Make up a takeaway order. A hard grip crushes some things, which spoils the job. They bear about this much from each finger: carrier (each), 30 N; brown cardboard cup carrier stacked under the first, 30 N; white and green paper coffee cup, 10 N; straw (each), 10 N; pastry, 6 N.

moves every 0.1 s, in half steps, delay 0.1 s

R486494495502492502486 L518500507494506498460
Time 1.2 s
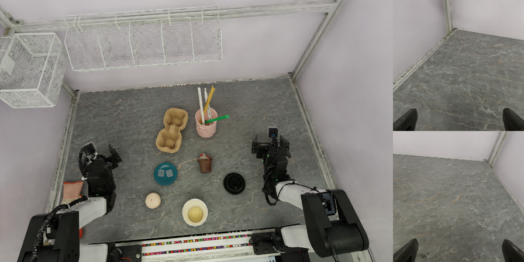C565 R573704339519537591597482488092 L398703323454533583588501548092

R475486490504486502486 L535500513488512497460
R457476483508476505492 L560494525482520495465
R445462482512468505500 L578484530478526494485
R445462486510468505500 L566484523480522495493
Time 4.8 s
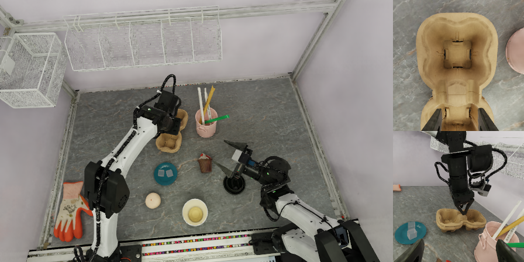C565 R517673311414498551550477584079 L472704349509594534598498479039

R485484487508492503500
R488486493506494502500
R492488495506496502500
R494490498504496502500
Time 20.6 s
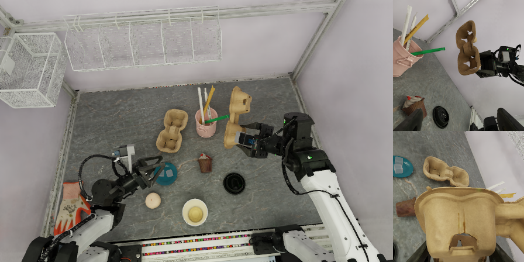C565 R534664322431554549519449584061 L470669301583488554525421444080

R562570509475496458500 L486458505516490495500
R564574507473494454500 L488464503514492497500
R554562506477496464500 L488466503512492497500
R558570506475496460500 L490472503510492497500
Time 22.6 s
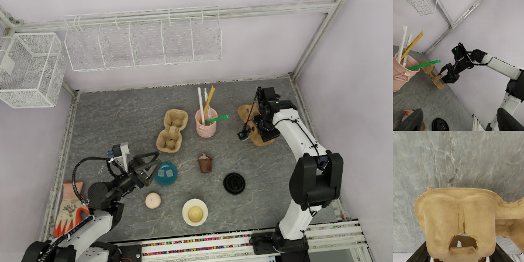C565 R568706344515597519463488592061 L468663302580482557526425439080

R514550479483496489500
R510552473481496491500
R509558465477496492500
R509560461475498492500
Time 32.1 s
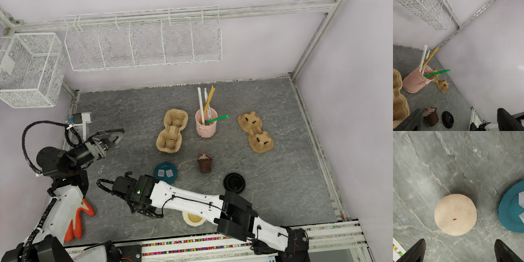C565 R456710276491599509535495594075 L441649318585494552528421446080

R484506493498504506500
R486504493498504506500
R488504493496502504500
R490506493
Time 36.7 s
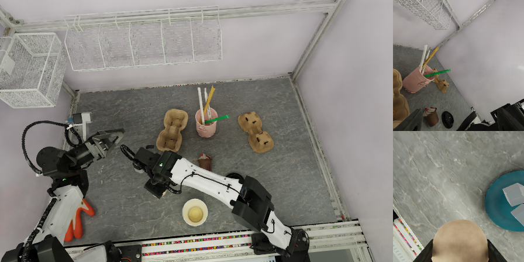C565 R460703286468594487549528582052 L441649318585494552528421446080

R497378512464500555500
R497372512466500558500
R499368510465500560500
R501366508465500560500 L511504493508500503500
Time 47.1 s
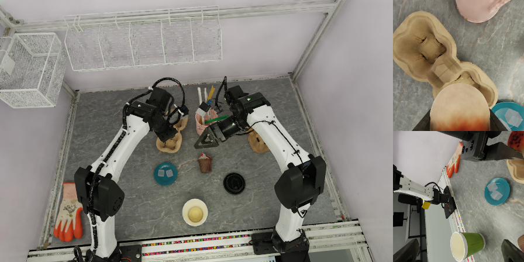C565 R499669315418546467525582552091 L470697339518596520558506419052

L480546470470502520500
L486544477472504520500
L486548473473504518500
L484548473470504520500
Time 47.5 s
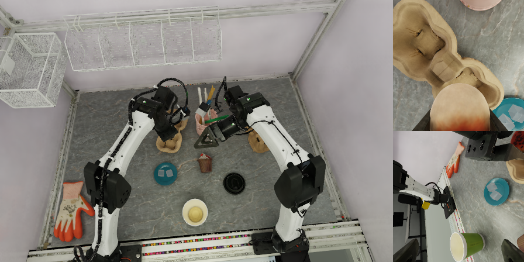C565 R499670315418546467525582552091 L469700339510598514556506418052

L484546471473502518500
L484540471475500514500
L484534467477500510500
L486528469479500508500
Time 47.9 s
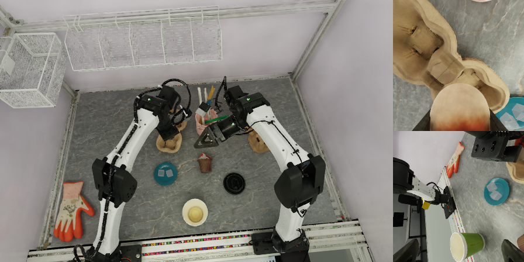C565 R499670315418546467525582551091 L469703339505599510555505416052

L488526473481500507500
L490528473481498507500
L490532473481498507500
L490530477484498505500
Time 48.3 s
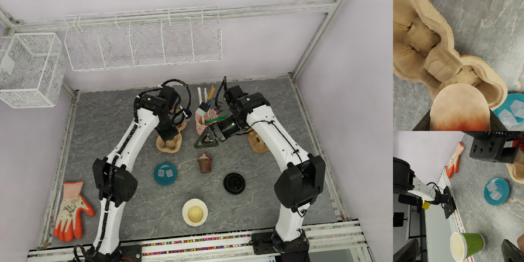C565 R499670315418546467525582551091 L468703338504600507554503416052

L493518483490498503500
L495506490
L498502494
L498500496
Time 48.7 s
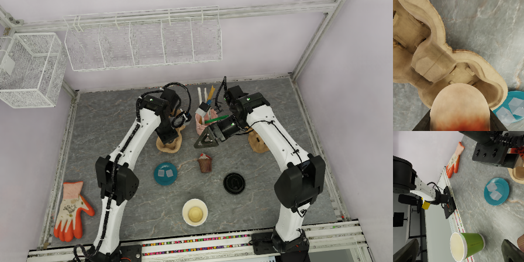C565 R499670315418546467525582551091 L468706336502600502554500416052

hold
hold
hold
hold
L500496502
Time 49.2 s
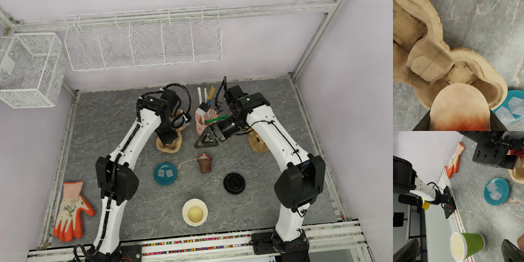C565 R499670315418546467525582551091 L467707335502600501554500416052

L500496502
L498496502504500496500
L496496504507498492500
L498492504509500489500
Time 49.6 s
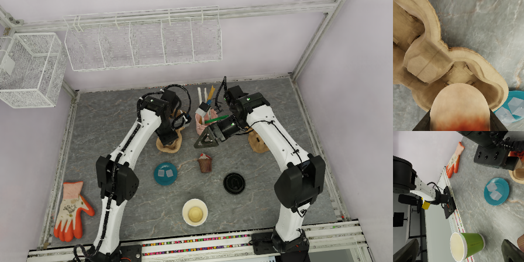C565 R499670315418546467525582551091 L467709334501600499554498416052

L505476510515500483500
L509478519517500483500
L508490521515500485500
L508494521513500489500
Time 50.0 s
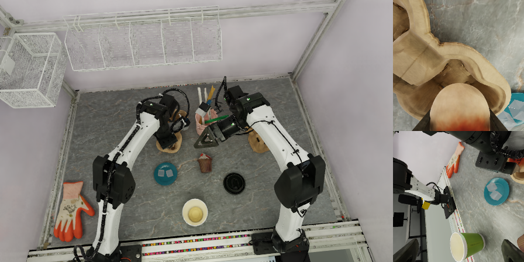C565 R499670315418546467525582551091 L466711333503600500555498416052

L509502517511502491500
L507498515509502491500
L505498512509502491500
L505494512509502493500
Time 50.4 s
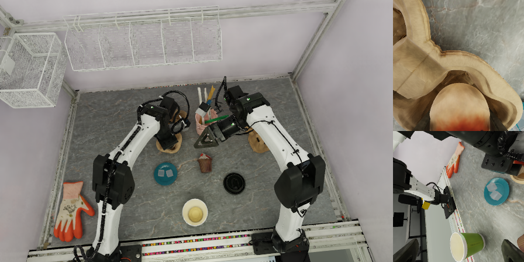C565 R499670315418546467525582551091 L467715334504600501555499417052

L505492510507502492500
L505490510507500492500
L503492510507500492500
L503494510507502492500
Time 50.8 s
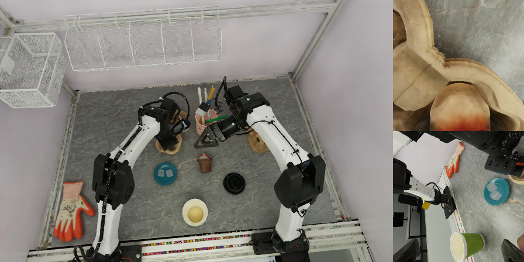C565 R499670315418546467525582551091 L467717334505600502555499416052

L503490508506502494500
L502488506504502494500
L500486506504502494500
L500484506504502494500
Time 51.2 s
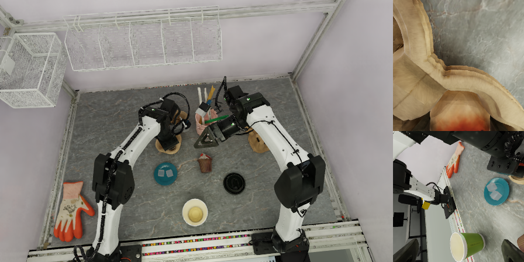C565 R499670315418546467525582551091 L467718335506600503555499416052

L500484506504500496500
L500484506
L500484504
L500484504
L500486504
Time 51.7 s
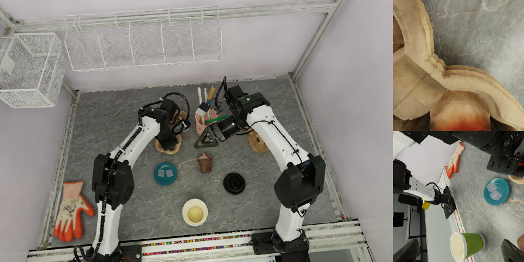C565 R499670315418546467525582551091 L467718335506600503555499417052

L502488506
L504496504
L504498502
L504500502
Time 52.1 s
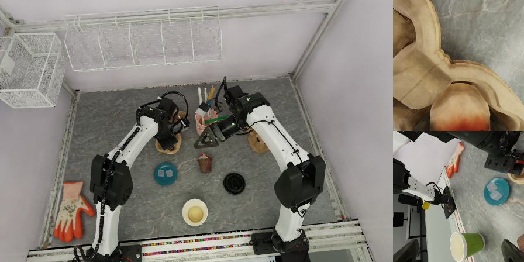C565 R499670315418546467525582551091 L467717335507600504555500417052

L504500502
L504500502
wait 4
R502514496503504492489 L502500500500502498510
R503528492505506486489 L502500500500502498510
R511546489512516477493 L502500500500500500506
R515544489520524469500
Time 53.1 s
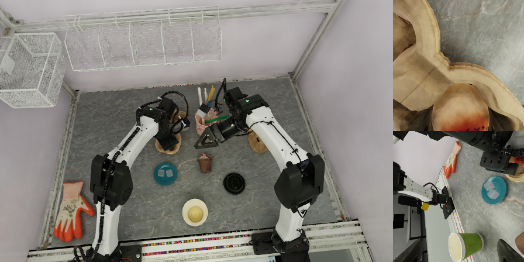C565 R500674315419548467529582549081 L467717335508600505555500416061

R515534491530530468500 L492482495
R510528503537532467500 L485464489
R507536513539536467500 L477446482
R507544519537540465500 L470432478
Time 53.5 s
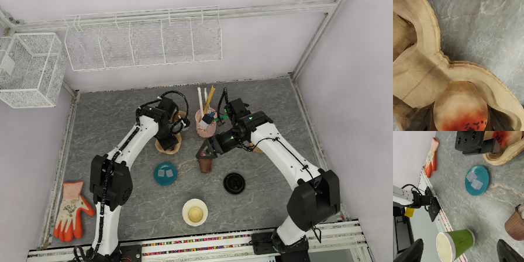C565 R502681310425563480547573550080 L467715335508600505555500416061

R509548519537542463500 L470432478496498494500
R508542521537542465500 L472440478493498489500
R508536525539544465500 L490448477488498475500
R510536527541546467500 L510454475483500465500
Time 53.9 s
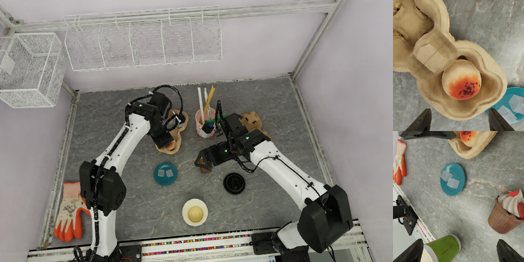C565 R503691307437578498567556549080 L464704333512599506555498417061

R512534525541546467500 L528452474481502454500
R514532525542548469500 L540450473482502449500
R516528529542548469500 L544448471480502444530
R516524529542548471500 L544446471478502442530
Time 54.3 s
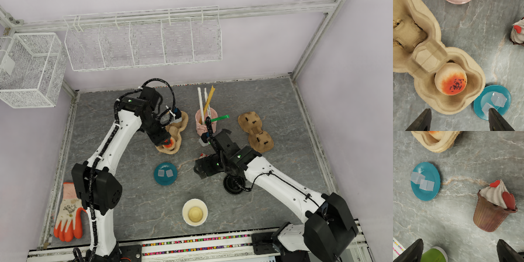C565 R504701305455588516583535544080 L467697332532595500554482418068

R518518531542546473500 L542444473480502442516
R518514531540544477500 L540450477482502449500
R518512529536538481500 L536462477483502455500
R516506531529530488500 L527472482486502469500
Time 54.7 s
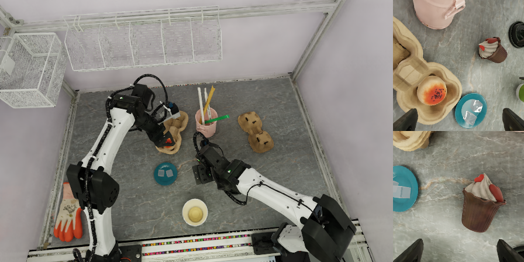C565 R505706304472590533593516534080 L472689330554584495547464420091

R514508529525526492500 L521476484488502473500
R510508527523522494500 L517478485490502475500
R506508523521520494500 L515480487490502475500
R504510520521518494500 L515482489490502477500
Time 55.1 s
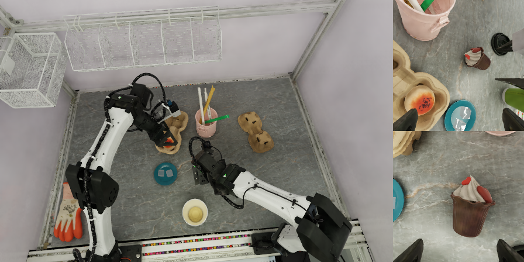C565 R506709305480589541596509527080 L475686329563577492542457420091

R506508521520516496500 L513482489490500477500
R506508521520516496500 L515482489490500477500
R507504519520514497500 L511486491492500479500
R503498518518512499500 L507490490491500485500
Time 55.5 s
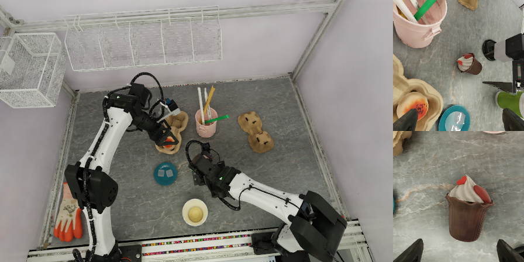C565 R507712306485588545597505523080 L477683328570571490538452421091

R503494518516510499500 L505496492493500489500
R503492518514510501500 L503498492493500491500
R503492516514508501500 L501500492494500494500
R503490516514508501500 L501500492494500494500
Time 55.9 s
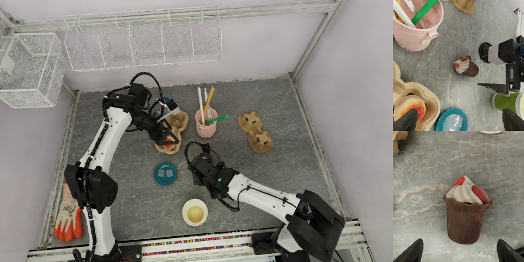C565 R507712306487587547598504521080 L478682328572569490537450421091

R503492514512506501500 L500502494494500496500
R501492510508504501500 L498500496
R502494506
R502496502
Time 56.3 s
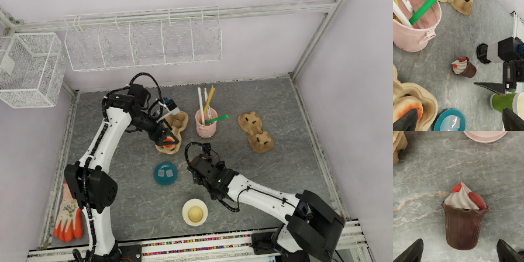C565 R507712308488585551598503518080 L478682327573567489536448422091

hold
hold
hold
R498496498
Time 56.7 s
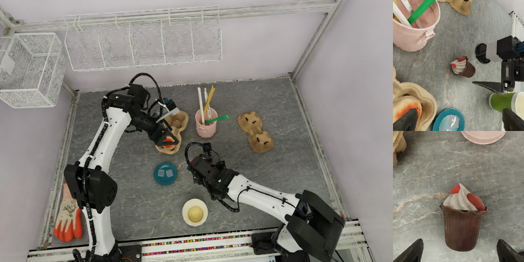C565 R507712308488585552598503518080 L478681327574567488535447423091

hold
hold
hold
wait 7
R500504502502502498500 L508504499498502496500
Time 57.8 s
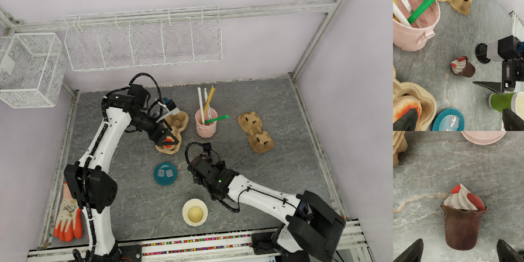C565 R507711308488585552598503518080 L478681327574567488535447423091

R502506506504504498500 L516506495497504492500
R503510508506506498500 L527508492493506485500
R505514512506508496500 L533514490489508481500
R507524517506508496500 L529516492489508483500
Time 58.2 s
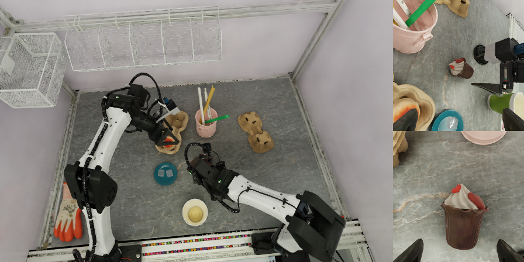C565 R507711308488584553598503518080 L479680327576564488533446423091

R507534519504508496500 L520522496491506489500
R507544519502506496500 L514520497492504493500
R507550519502504494500 L512514497494502496500
R507548519502504496500 L510512497494502496500
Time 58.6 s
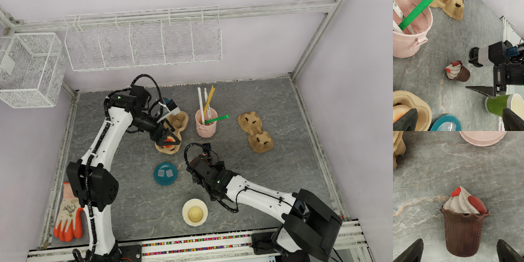C565 R507713309489583554599503516080 L480681327578561485529443423091

R505544518 L510512497494502498500
R507538519 L508514497
R507534519 L506514496
R509530517 L504508498
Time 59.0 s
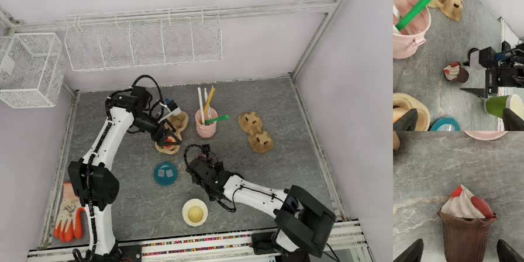C565 R506717310489583554599503516080 L481682326579559484528442424091

R509528515502502494500
R511526513500502494500
R513526513500502494500
R513526511500502494500
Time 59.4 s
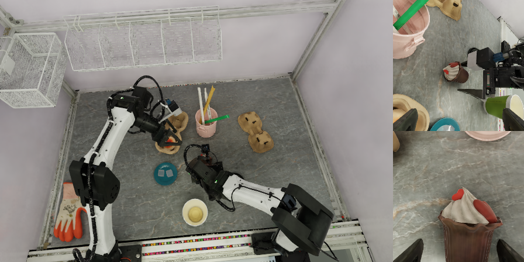C565 R505718310488583555599504516080 L481683326579559483528441424091

R513524509500502494500
R513524509501502492495
R513524509499502492495
R514520507500502494494
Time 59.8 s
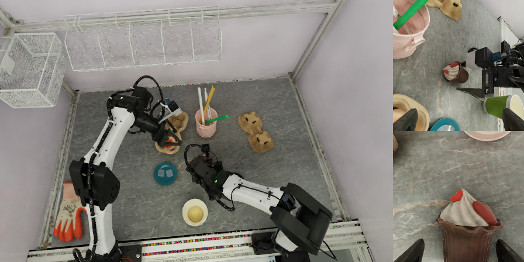C565 R506720311489583555599503516077 L481683326579559483528441424091

R510510505500502496494
R504502504502500498494
R498498504502500500494
R498500502500500500494
